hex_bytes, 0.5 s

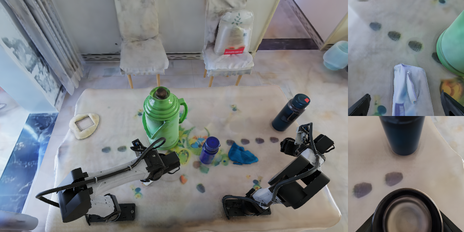R 582 878 403, 17 76 62, 96 1 -27, 70. L -130 835 303, -37 78 51, 84 4 55, 92. Camera 970, 1 84 55, 100 -1 0

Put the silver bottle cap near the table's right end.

874A2DB817187ED8F38037EF7E580A8157FD80E000
